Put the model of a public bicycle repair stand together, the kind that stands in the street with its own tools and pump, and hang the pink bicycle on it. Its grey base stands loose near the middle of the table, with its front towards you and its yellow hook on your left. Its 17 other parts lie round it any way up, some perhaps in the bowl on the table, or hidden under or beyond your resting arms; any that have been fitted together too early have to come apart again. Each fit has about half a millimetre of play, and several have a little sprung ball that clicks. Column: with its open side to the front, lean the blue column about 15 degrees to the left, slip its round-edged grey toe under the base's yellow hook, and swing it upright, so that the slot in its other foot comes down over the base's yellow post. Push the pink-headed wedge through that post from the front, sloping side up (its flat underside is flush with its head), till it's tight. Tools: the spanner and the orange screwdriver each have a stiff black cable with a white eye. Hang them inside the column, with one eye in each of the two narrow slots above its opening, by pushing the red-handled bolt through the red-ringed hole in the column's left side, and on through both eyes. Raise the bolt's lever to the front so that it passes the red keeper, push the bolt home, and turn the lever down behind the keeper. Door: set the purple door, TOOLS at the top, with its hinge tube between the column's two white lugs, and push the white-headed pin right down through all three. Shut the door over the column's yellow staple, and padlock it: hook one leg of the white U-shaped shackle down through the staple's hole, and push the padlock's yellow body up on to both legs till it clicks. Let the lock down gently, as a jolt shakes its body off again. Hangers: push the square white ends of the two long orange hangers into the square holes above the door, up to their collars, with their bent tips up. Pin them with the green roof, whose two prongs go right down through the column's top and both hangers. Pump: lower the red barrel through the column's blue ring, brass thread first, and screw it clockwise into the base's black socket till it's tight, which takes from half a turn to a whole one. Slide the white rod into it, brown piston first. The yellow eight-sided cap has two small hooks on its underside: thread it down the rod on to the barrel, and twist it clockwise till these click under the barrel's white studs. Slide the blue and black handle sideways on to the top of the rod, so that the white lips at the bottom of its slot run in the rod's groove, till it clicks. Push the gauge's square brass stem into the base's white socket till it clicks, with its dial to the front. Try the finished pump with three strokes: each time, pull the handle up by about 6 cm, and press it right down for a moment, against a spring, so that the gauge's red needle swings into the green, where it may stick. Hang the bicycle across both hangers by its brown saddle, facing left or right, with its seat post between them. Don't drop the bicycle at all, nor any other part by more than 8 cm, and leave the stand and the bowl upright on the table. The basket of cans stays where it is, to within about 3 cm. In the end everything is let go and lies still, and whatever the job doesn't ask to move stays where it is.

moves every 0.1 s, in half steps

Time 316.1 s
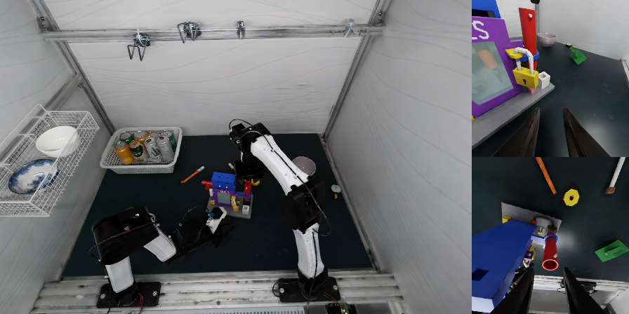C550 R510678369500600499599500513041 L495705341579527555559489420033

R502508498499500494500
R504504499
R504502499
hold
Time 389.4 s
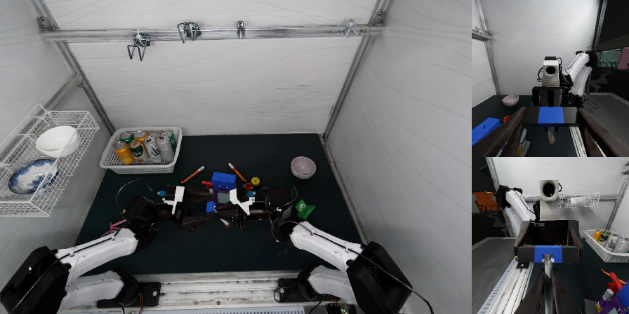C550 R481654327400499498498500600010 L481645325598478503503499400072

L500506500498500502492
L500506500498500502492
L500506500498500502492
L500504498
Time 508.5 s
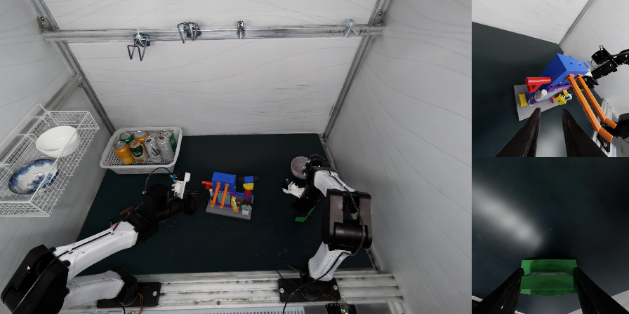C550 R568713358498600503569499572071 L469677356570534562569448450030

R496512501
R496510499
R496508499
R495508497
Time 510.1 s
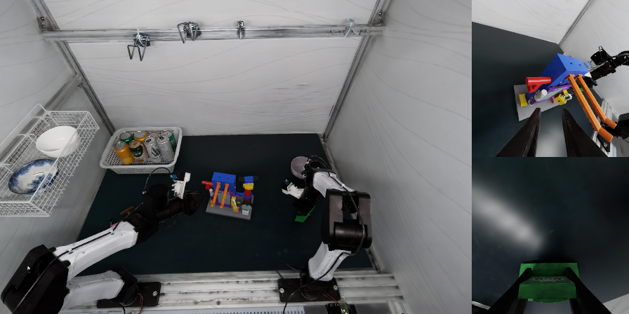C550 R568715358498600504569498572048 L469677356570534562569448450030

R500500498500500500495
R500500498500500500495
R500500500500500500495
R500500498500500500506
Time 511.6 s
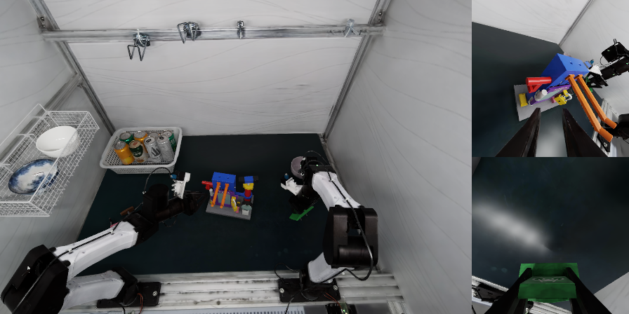C550 R559700354496600508582499557048 L469677356570534562569448450030

R413376486526564517500
R410372494532568516500
R411370500534570513500
R411370510536570511500
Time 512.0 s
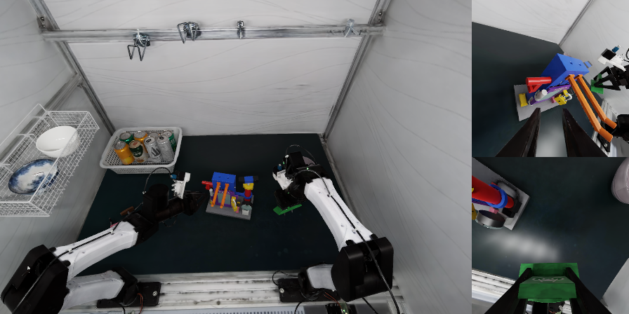C550 R542683351494597524593497535048 L469677356570534562569448450030

R415370516538570511500
R417374526542570508500
R418374533544568508500
R412382548547566506500
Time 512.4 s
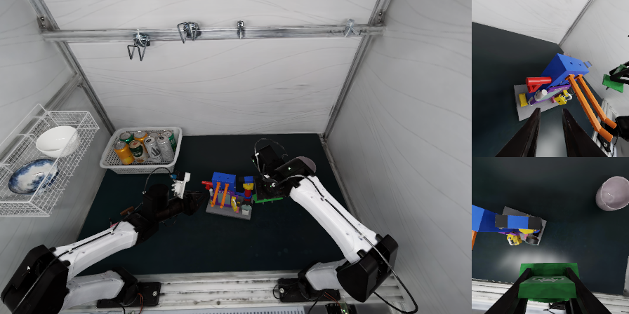C550 R523664353497591542599497512048 L469677356570534562569448450030

R407388559551562505500
R401400570555556505500
R396406579559550504500
R402428580557542504500
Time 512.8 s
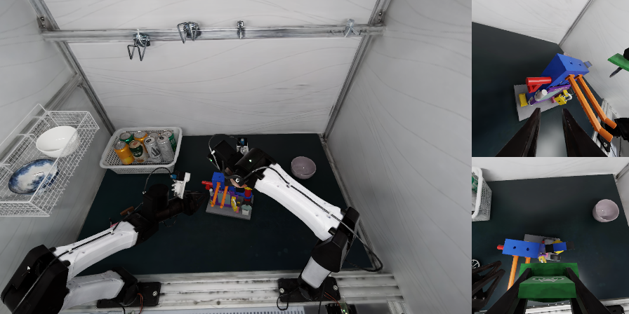C550 R501653362506580560600498493048 L469677356570534562569448450030

R406446578555536505500
R436472561547526502500
R452484551541520502500
R479488537531516502500
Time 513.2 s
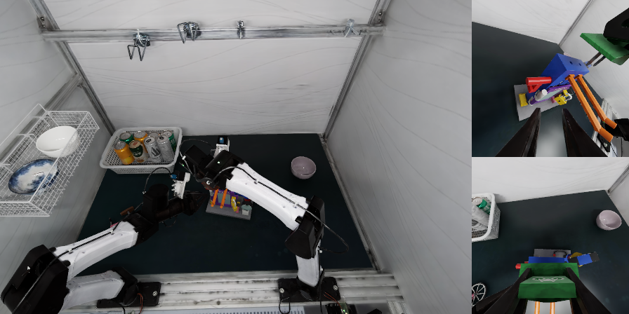C550 R489654369513569571599498484048 L469677356570534562569448450030

R492494529524512501500
R499498520518510500500
R502498516514506498500
R500486514514506502500
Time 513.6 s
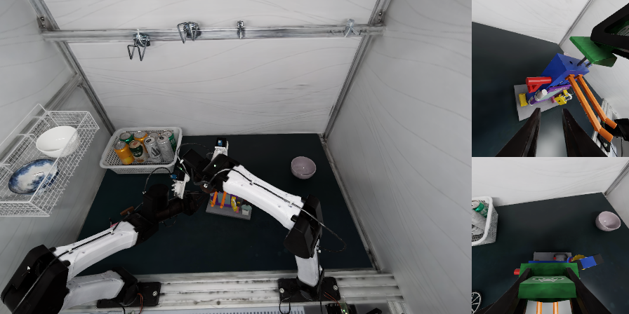C550 R489656370516567573598497482048 L469677356570534562569448450030

R500482514512506502500
R500478514512506502500
R500478514512504502500
R500478514512504502500
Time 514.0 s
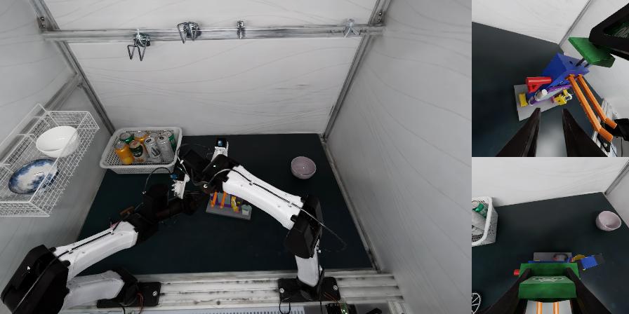C550 R489657370516567573598497481048 L469677356570534562569448450030

R500478514512504502500
R500480512510504503500
R499484510508502501500
R499486506506502501500
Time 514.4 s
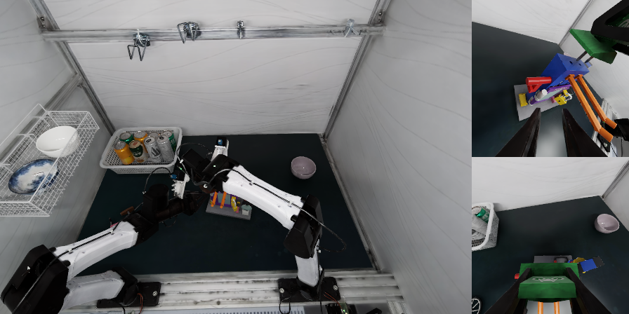C550 R489655371517563575598498480048 L469677356570534562569448450030

R499490504
R498496502
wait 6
R500502502
R499504504500500502500
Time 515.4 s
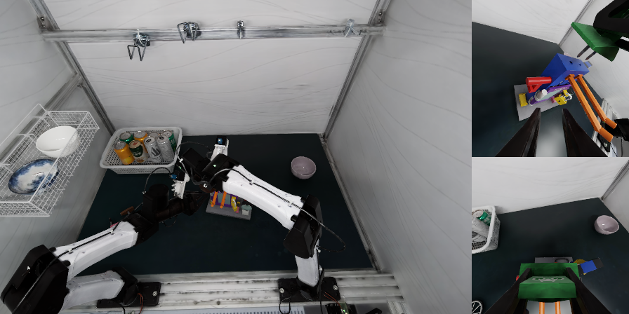C550 R489654372517562576598499479048 L469677356570534562569448450030

R499510504
R501516504
R502522500
R501522496497498496500
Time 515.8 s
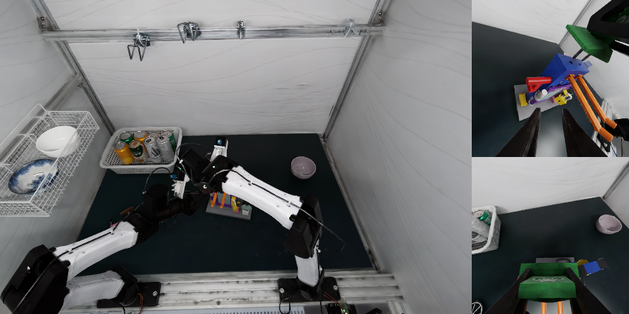C550 R488656372517562577598500479048 L469677356570534562569448450030

R503512495
R503506495
R503504495
R503504495
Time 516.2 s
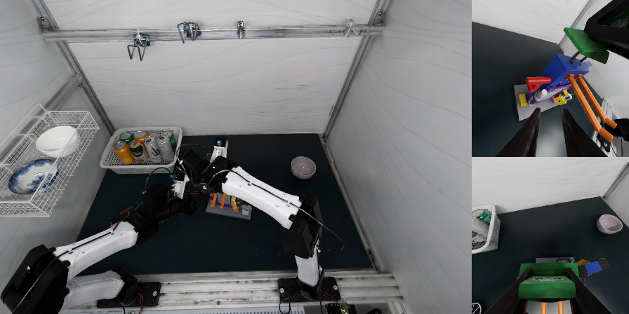C550 R488656372517562577598499479048 L469677356570534562569448450030

R503504495
R503502495
R503498495
R503496495
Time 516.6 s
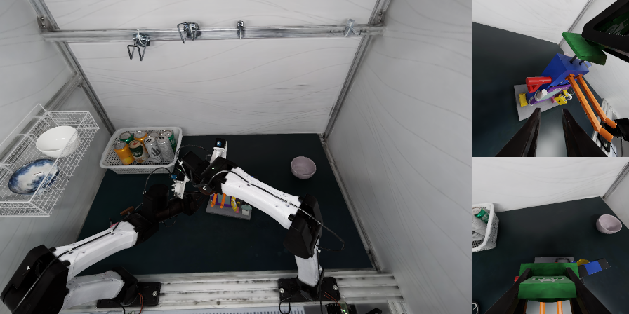C550 R488657372517562576598498480048 L469677356570534562569448450030

R504496497
R502494498
R502492498
R500490500
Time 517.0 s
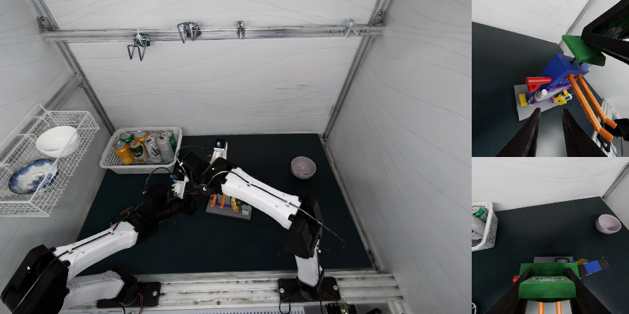C550 R488658372518562576598497480048 L469677356570534562569448450030

R500492500
R500494500
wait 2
R500500502501502504500
R501504504
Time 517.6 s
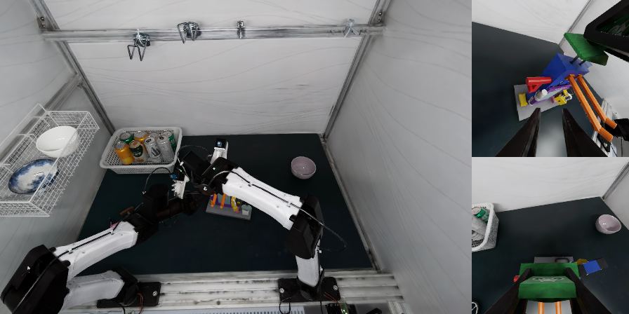C550 R488657372517562576598498480048 L469677356570534562569448450030

R503508504
R504514501
R504516501
R502512502
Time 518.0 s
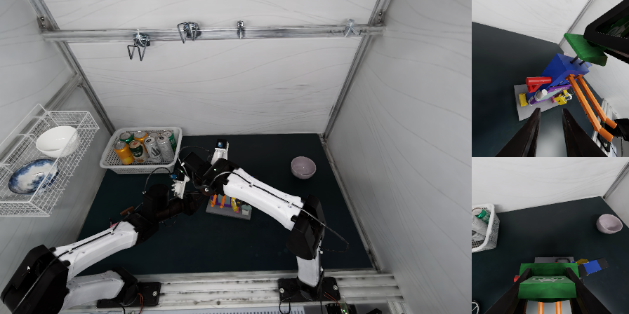C550 R489657372516562577598499480048 L469677356570534562569448450030

R500510502
R502510502
R502510502
R502510502
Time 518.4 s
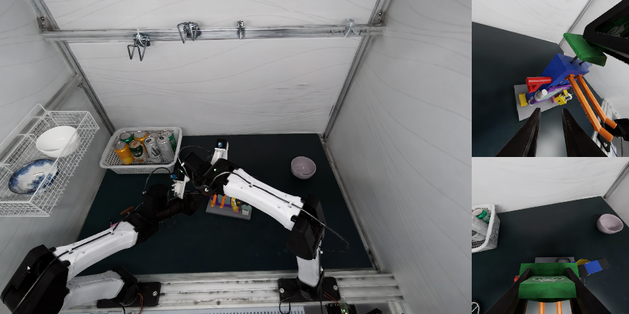C550 R488657372516562577598500480048 L469677356570534562569448450030

R502508500
R502506500
R500504500
hold
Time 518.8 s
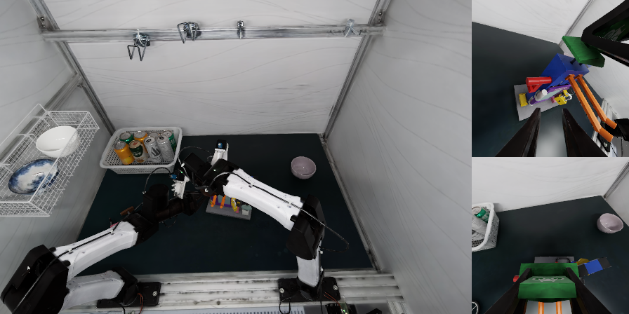C550 R488658372516562577598499480048 L469677356570534562569448450030

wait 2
R496504503
R495504505501500504500
R495512505
R494520503
R494524501
R494522497500498502500
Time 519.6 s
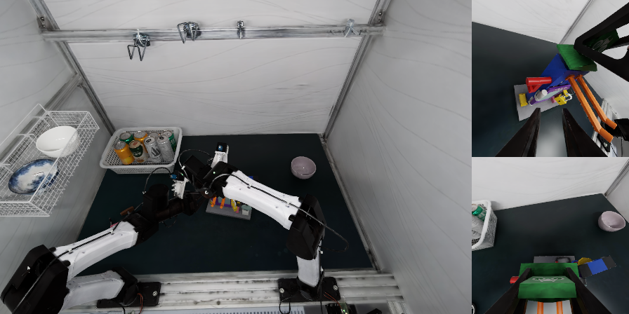C550 R488662372517563576598499479048 L469677356570534562569448450030

R495514497
R497510496500498500500
R499510496498498498500
R499516494494498497500
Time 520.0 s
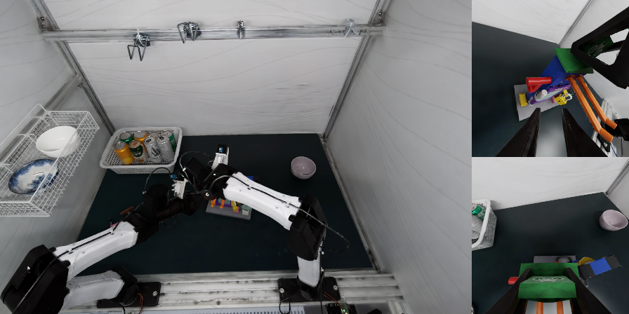C550 R489663372516562576598500479048 L469677356570534562569448450030

R499520494493498495500
R499522494493498495500
R499522494493498495500
R499522494493498495500
R499522494493498495500
R499522494493498495500
R499522494493498495500
R499522494493498495500
R499522494493498495500
R499522494493498495500
R499514496496498499500 L480516501484484500500
R500504498500500500500 L460534501468466502500
R500506498500500500515 L435540495456448500500
R500506498498500500515 L418540489447434497500
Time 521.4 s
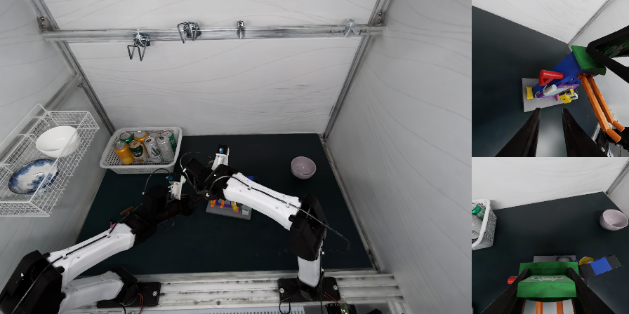C550 R489664371516563576598500479057 L464680355561542567575443467030

R505496493497502496510 L405528483444422491495
R508486487497502494500 L396522480442412488495
R505474477501502494500 L398514480442408486491
R500464472503498494500 L399506482444406486492
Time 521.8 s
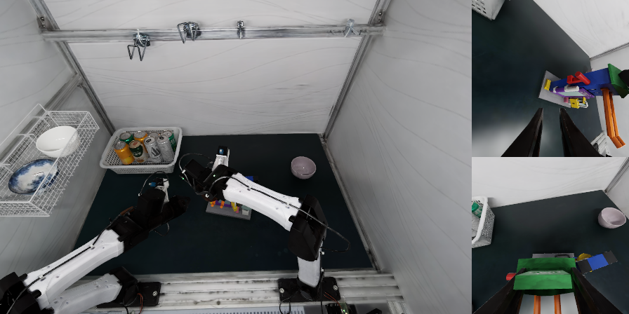C550 R489664370517564575598499479062 L453681352540555573577436506023

R490450459511492490500 L400510479444406486495
R487436451518488487500 L400516475442406486500
R482434430526480480495 L399522473442408488500
R484432413533474475495 L399528473440408488500
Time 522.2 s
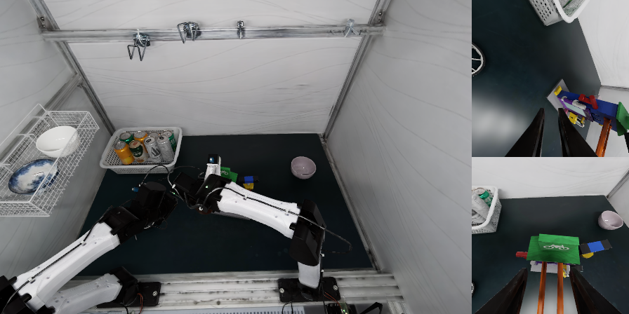C550 R483662358513561578599491490059 L440680351513573567555438556018

R480454396534468467491 L397534474440408488500
R473478389535466459491 L399536469440408488500
R460512399532468453491 L399538469440410488500
R453536410530470452491 L399540467440412488500
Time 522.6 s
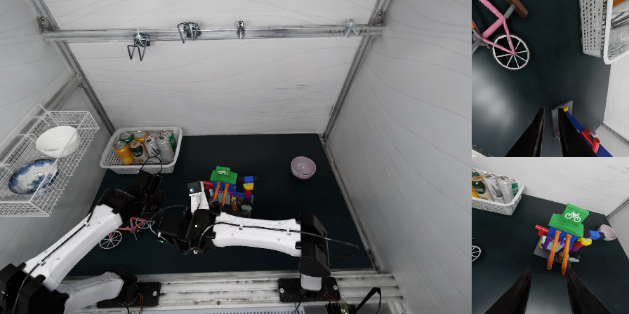C550 R477661340504553585597477509048 L427683350495587550524453585018

R459568437525472446491 L395546468442414486500
R465590454520472441491 L396550466441414484500
R488600487515472435491 L392556464441418484500
R499600510515470431491 L392558466444420486500
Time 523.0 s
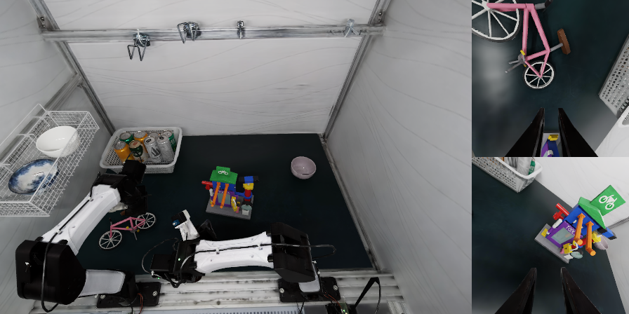C550 R472678329505548588583450523034 L409690350485597521480476595018

R521602535512468424491 L397556470450430487500
R531600550509466420491 L403554471454438488500
R546588568507470422491 L422544474464454489500
R553578578506472426491 L434536477470466490500
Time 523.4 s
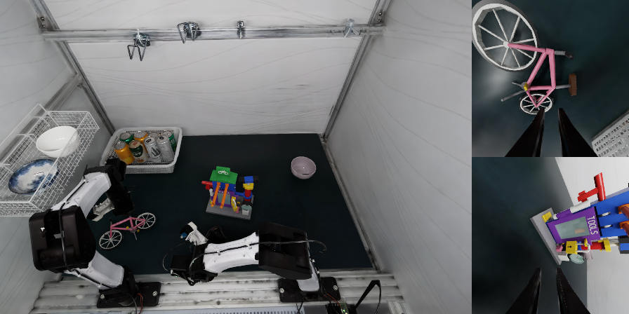C550 R483700334512546588546419536019 L390701349488599496446497584018

R552558574505476437491 L456524474477478493500
R548544570507478445492 L468516474481486495500
R535524564506482459494 L482510474483492496500
R530512558508486469495 L489506475485494496500
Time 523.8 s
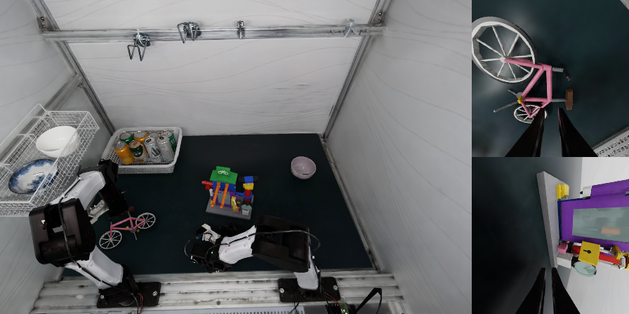C550 R495713343518545587516411543006 L384703348490599492440501580018

R517498550509492481495 L493506479485496496500
R510490543508494487500 L495504478487496496500
R499482535509498495500 L497504480487498496500
R500482526510500497500 L499504480487496496500
